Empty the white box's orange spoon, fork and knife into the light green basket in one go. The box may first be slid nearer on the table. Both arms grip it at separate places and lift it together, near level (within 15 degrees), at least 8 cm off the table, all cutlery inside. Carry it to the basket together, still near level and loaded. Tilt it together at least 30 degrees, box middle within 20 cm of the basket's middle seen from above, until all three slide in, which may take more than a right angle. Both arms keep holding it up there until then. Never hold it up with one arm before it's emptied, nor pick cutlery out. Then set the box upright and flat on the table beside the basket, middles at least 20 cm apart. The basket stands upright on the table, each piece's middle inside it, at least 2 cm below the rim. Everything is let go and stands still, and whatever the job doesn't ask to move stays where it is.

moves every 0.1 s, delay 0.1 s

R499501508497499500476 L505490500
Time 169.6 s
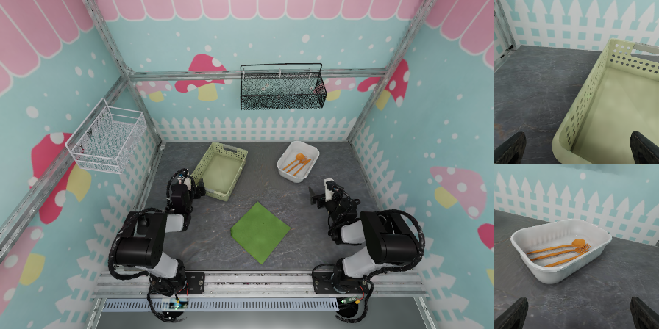C551 R581695373482515597597484520095 L434698383496533594600495506094

R499501517493499500476 L510480501499501500500
R498500524489498499487 L520470502497502499500
R498500525487497499500 L526460507497502499500
R498503521484496499500 L529457509497502498500
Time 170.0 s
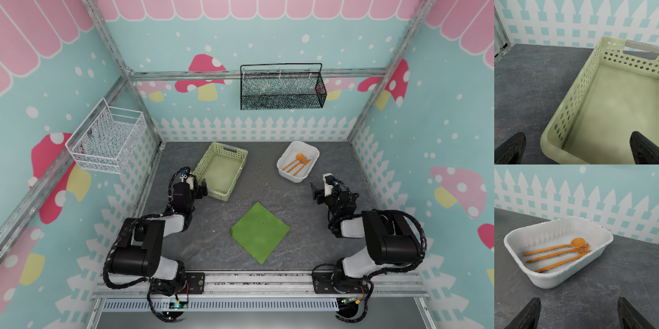C551 R581695379482520596597485521071 L439694383499535594600495503094

R497508511486496500500 L518473505496500499500
R497510509485495500500 L519485503494499499500
R498509509484495500500 L525489504493500499500
R498502514484495500500 L534482507494501498500
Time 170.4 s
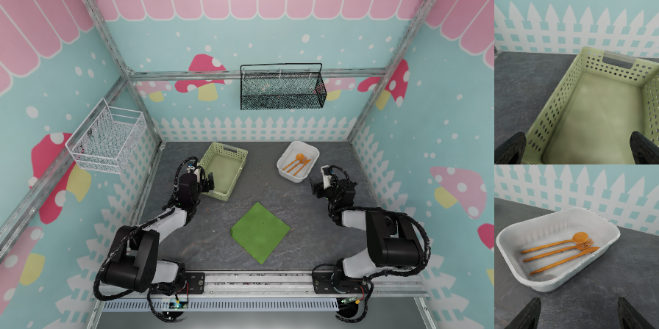C551 R581696385480533592596487525071 L448687384503540592600495499094

R498500510489495500500 L525481508497500498500
R497506506487495500500 L524489509496499498500
R498513505483495500500 L528496508494499498500
R498510510482495500500 L536495511494500498500
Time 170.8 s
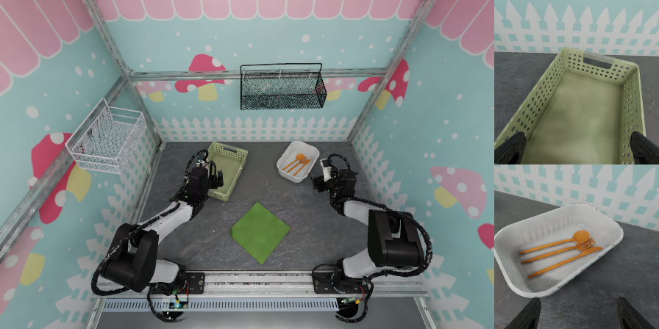C551 R581695389478543588595490529071 L459684386508544589600493495094

R498507508486495500500 L528490509497500498500
R498510504485495500500 L525491510498499498500
R498513502483495501500 L528494510497499498500
R499510506482495501500 L536496514496500498500
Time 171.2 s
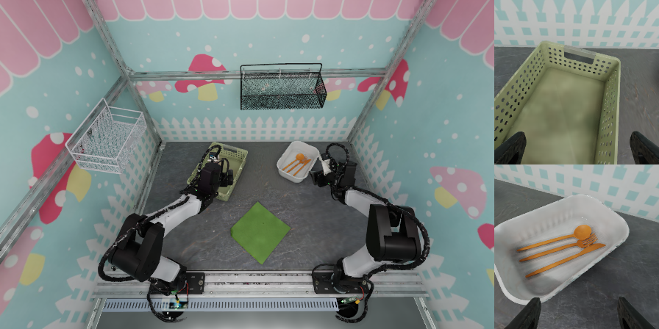C551 R581695393476553581594492532071 L470684387511549586599492491094

R498507503486495501500 L529494510497500498500
R498508501485495501500 L527496510497499498500
R497511499483495501500 L529498511497499498500
R498510503482495501500 L537499515496500497500
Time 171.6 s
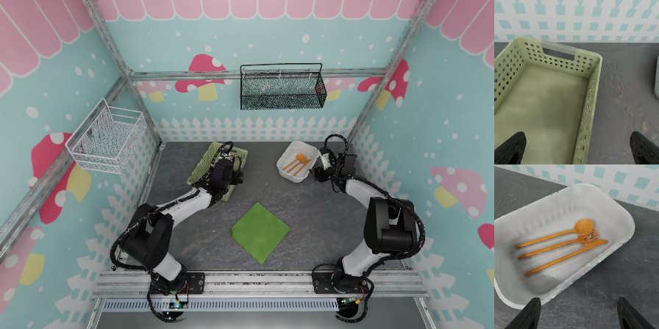C551 R582695397475563573593496535071 L481685390515554583599491488094

R498508500486495502500 L528498511497500498500
R497509497485495502500 L527499510497500498500
R497510495483495502500 L530501511497500497500
R497508499481495502500 L538503514496501497500
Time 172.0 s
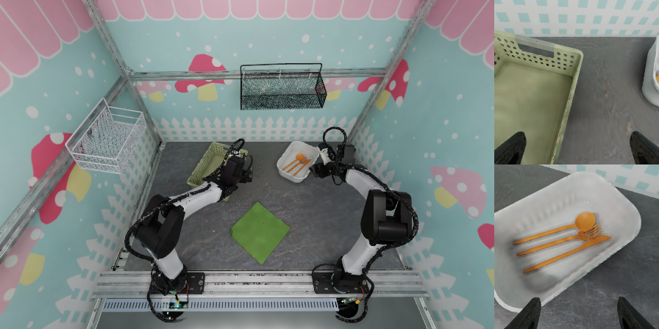C551 R583695399474572565593500538071 L491687392518558580598489486094

R497507496485495502500 L530502510497501498500
R497509493484495502500 L529503509496501498500
R497511490482495502500 L531503511496501497500
R497509494481495502500 L540506515495502497500
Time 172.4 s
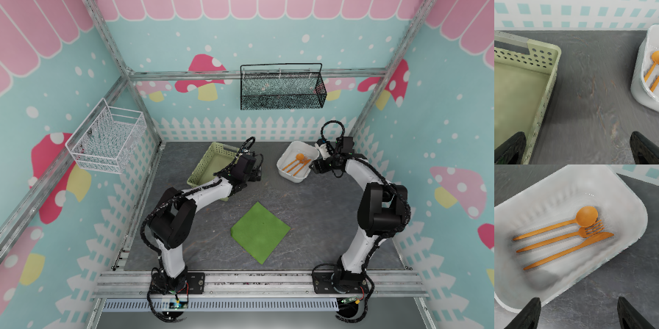C551 R583695402473579555592504540071 L502690395521561576598487484094

R497508492485496503500 L531505510496502497500
R497509489483496503500 L531509507495503497500
R497510487481495503500 L532510508494503497500
R497509491480495503500 L540510514494504496500
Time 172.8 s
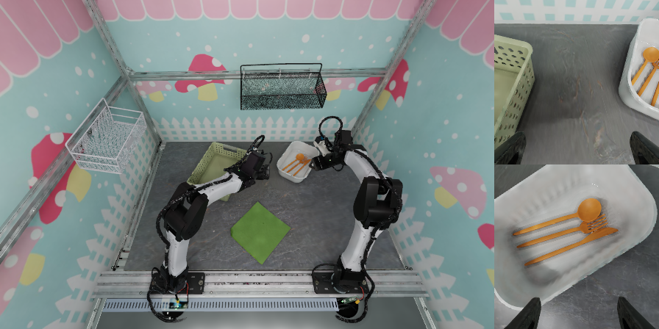C551 R583696403472585544591508541071 L512694398524565572597485482094

R497509488483496503500 L531508509495503497500
R496510483482496503500 L529510506494503498500
R496509481482496503500 L527510506494503498500
R497508485483496502500 L530509510495503497500
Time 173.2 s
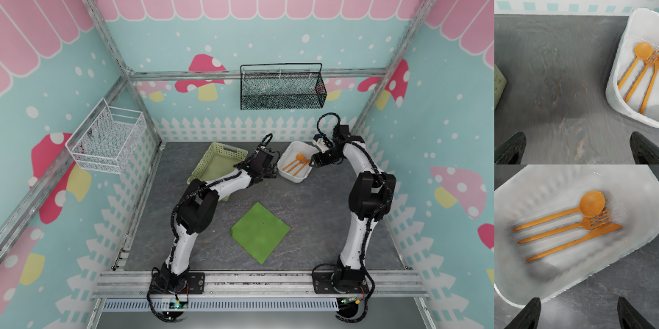C551 R583696405471590533590513543071 L521698401527568568596482479094

R497509484484496502500 L526511507495503498500
R496509482484497502500 L521510504495502499500
R497509482486497502500 L517507504496502499500
R497508483487498502500 L515504504497502498500
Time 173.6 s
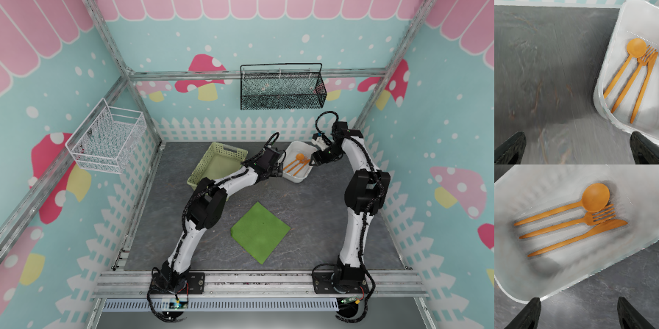C551 R583696405470592525589517543071 L529702404530571564595480477094

R497508484488498502500 L513503503497501498500
R497507485489498502500 L512503503498501498500
R497507486490498502500 L511503503
R497507486490498502500 L511503503498501499500
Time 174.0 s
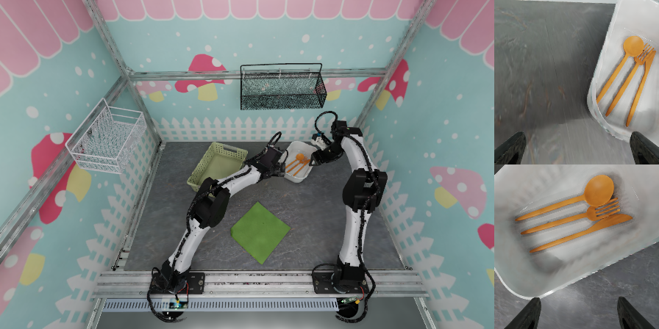C551 R583697404470593520588519543071 L532704405532572562595479476094

R497507487490498502500 L511502504
R497507487491498502500 L509500503
R497507486492498502500 L506500501
R497507486492498501500 L505499500
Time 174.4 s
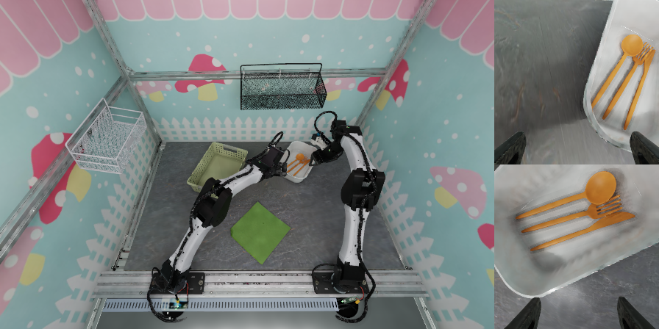C551 R583697404470594517588521543071 L534705405532573561595478475094

R497506488493499501500 L505498501
R497506489494499501500 L505498502
R498506489494499502500 L504498502
R498506489494499502500 L504498502
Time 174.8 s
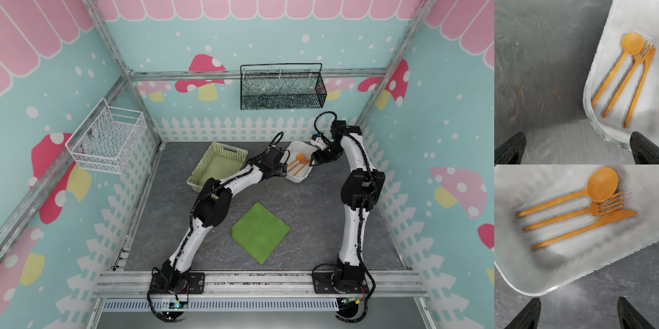C551 R583697403470594516588521543071 L534705405532573560595479475094

R497506489494499502500 L504498501
R497506489494499502500 L504498501
R497506489494499502500 L504498502
R497506489494499502500 L504498502
R497506489494499502500 L504498501
R497506490495499501500 L504498502
R497505492496499501500 L504498501
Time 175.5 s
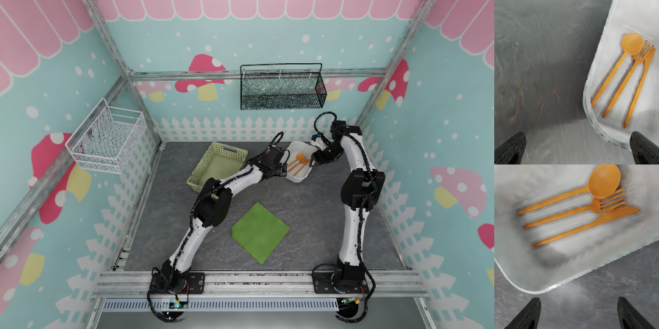C551 R583697402469594514588522543071 L534705405532573560595479475094

R498505495497499501500 L504498502
R498504496497499501500 L504498502
R498504497 L504498501
R498503498 L504498502
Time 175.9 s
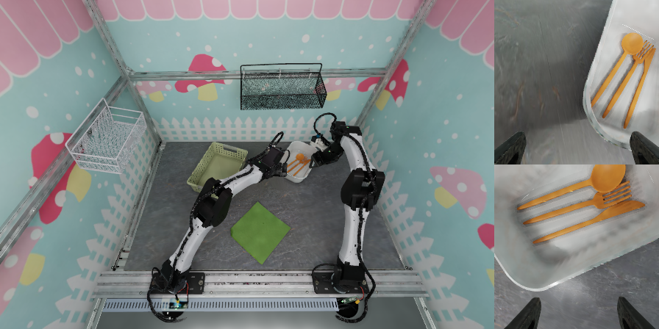C551 R583698401469594512587523543071 L534705405532573560595479475094

R498500499 L504498502
R498498500 L504498502
R498497500 L504498502
R498497500 L504498502
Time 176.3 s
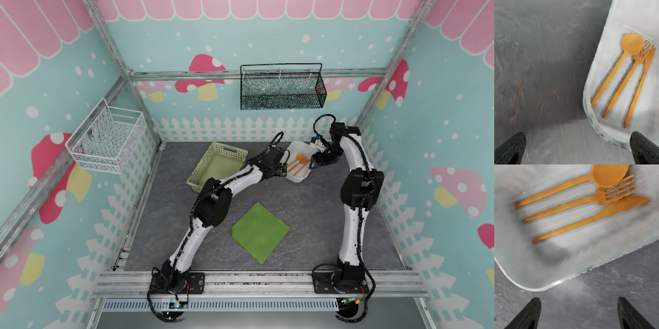C551 R583699400469595510587524542071 L534705405532573560595479475094

R499497500 L504498501
R499497500 L503499500
R498498500
R498497501
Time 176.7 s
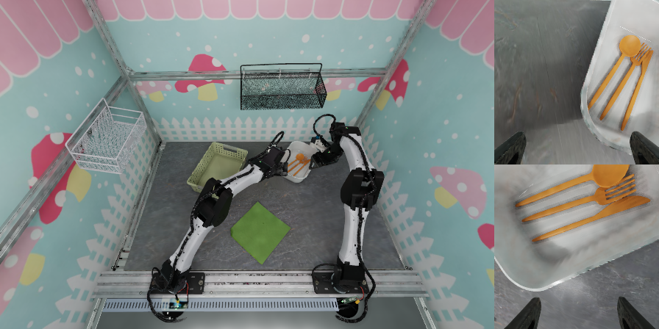C551 R583699400469595510587524542071 L535704406533573561594478476094

R498497501
R498497501
R498499500
hold
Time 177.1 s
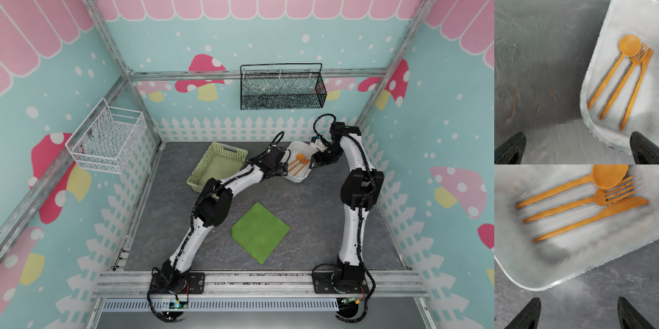C551 R583698401469595510587524542071 L535705406533573560594478476094

hold
L505503507500499500476
L510507514500498500476
L509507512500498500487
L505513510
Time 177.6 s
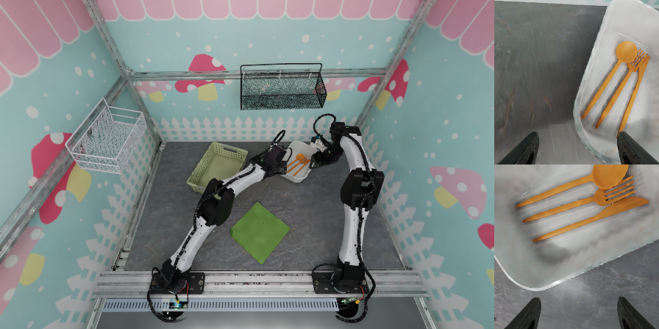C551 R583698401469595510587524542071 L538705409534571561594476476071

L501513507498499502500
L503510511
L501509510
L499507506
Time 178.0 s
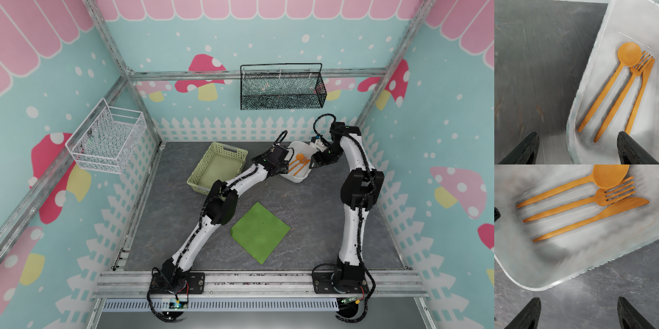C551 R583698401469594510587524543071 L541708412533572561594476476071

L498507504
L498506505
L500506506
L500508506
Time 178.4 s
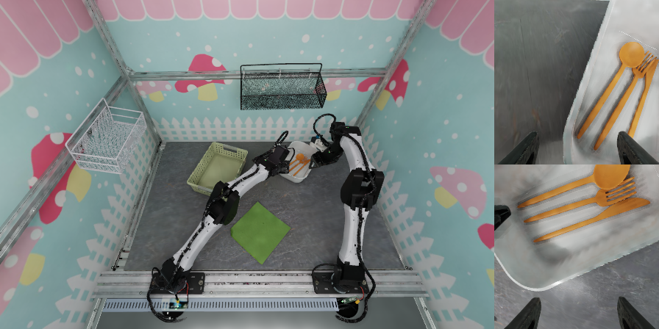C551 R583698401468594510587524543071 L542710413533572561594477476071

L499508505
L497506504
L497504502
L496501502
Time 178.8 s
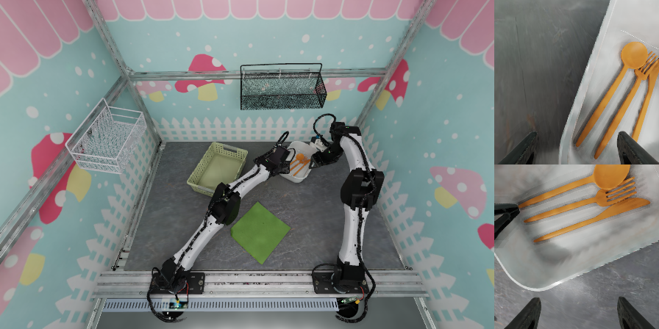C551 R583698401468594510587524543071 L543712414533572561594477477071

L496501502
L496501502
L496501502
L496501502
L496501502
L496501502
L496501502
L496501502
L496501502
L496501502
L496501502
L496501502
L496501502
L496501502
L496501502
L497501502
L497501501
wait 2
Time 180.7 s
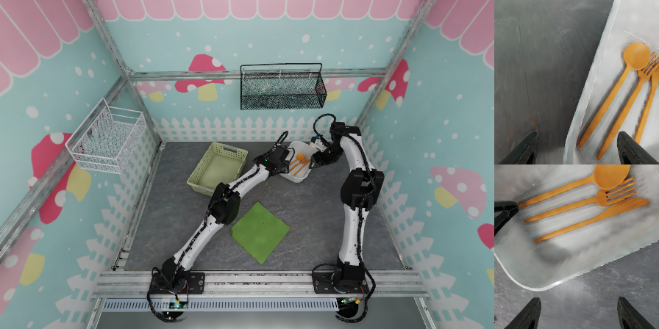C551 R583698401468594510587524543071 L542712414533573561594477477071

hold
L499500500500499500460
L499500500500499500460
L499501499500499501460
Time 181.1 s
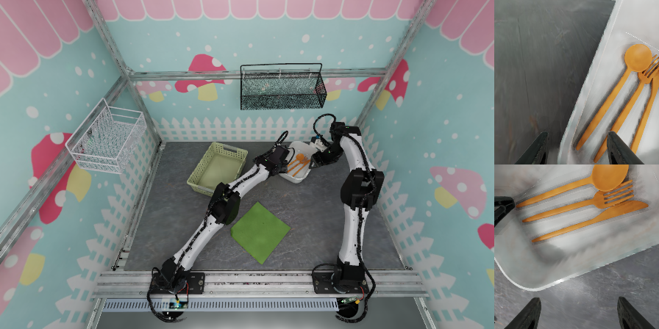C551 R583698401468594510587524543071 L542712415533572561594476477042

L499502499500500501468
L499502498499500502477
L497505496499501504485
L497506496499500504485
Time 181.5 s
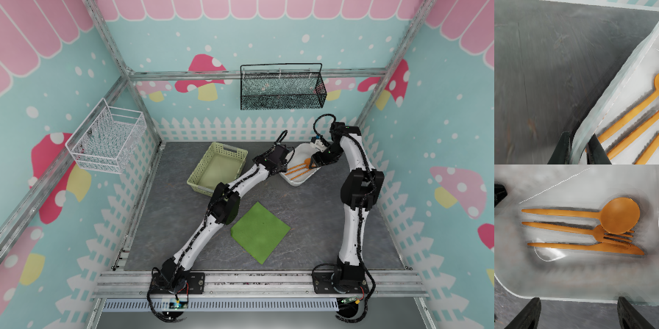C551 R583698400468594510587525542071 L543711415534571561594474478016

L496508497499500504486
L493508494499503504490
L490508492499505504490
R501499502 L484508487499510505490
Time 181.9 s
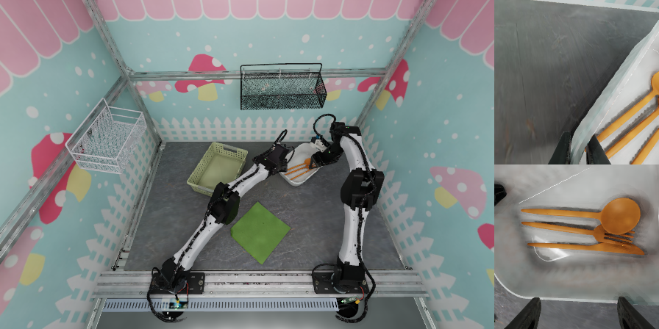C551 R583698400468594510587525542071 L543710415536570561593472477015

R501498502 L478508483499515506490
R501497502 L471509477499521507490
R501495502501499500500 L469510474500525508490
R501496502 L476510478501522509490
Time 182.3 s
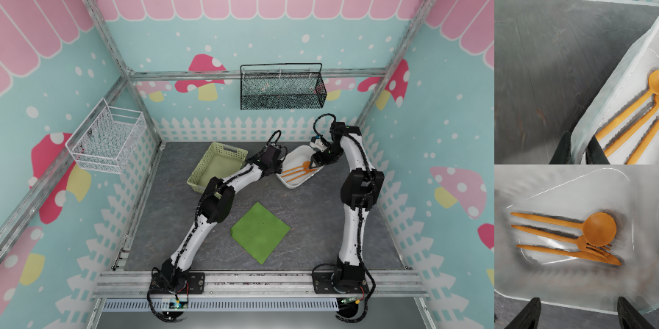C551 R583698401468594511587525543071 L537709411544570556589469467014

R500497501 L481511479502521509490
R503500502499499498500 L482513478501520509490
R505501503 L480514476500520509490
R507504505500499497500 L480516475499519510490
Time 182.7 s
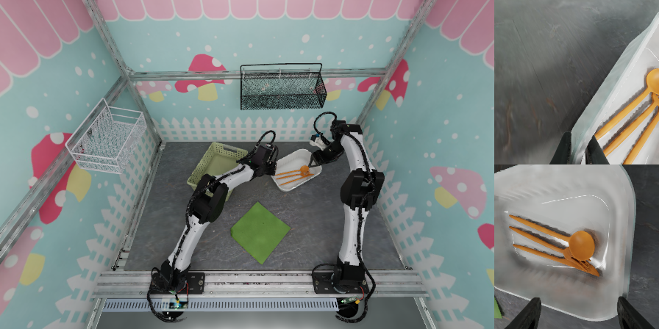C551 R581695401465593511586527544071 L533708408553568551583470454014

R506505500498499497500 L484515478499516509490
R506501499499499497500 L487515479499513509490
R506498500 L487515480499512508490
R506498500 L486516480499511508490
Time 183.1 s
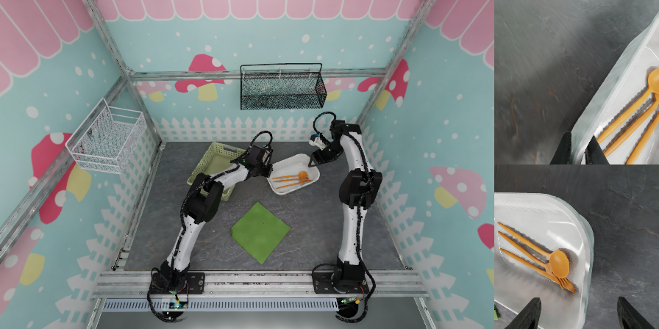C551 R581696402466593510585526545071 L530708405558568545578471444014

R506499500 L485516480499510508490
R506500500 L486516481499509508490
R506502499 L488515483499508509490
R506502499 L490516486499506509490
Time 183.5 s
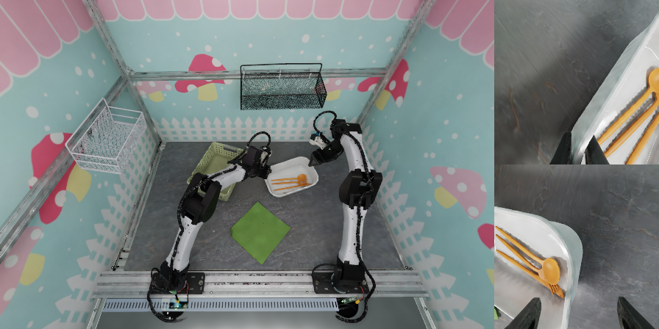C551 R581695402466593511585526546071 L528708403561568541574471439014

R506502499 L490516487499505509490
R506502499 L490516488498504508490
R506502499 L490516488498504508490
R506502499 L490517488498503508490
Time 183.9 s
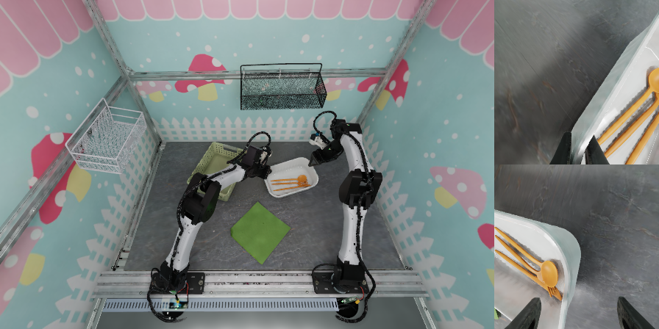C551 R581695402466593511585526546071 L528708403562567541573471438014

R506502499 L490517488498503509490
R506502499 L490516488498503508490
R506502499 L489517488498503508490
R506502499 L489517488498503509490
R506502499 L490516488498503509490
R506502499 L489516488498503509490
R506502499 L490516488498503509490
R506502500 L489516488498503509490
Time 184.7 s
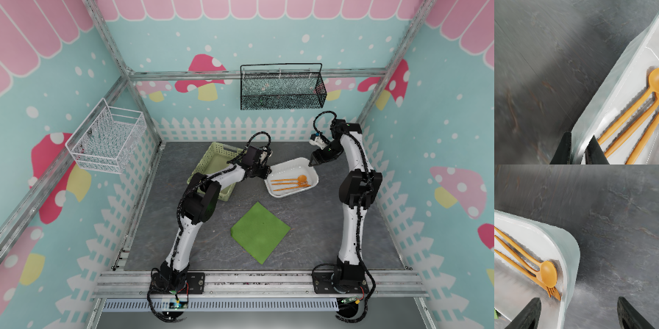C551 R582695402466594511585526546071 L528708403562567540572471437014

R504501500 L489517488498503509490
R503500500 L490516488498503509490
L489516488498503509490
L490516488498503509490
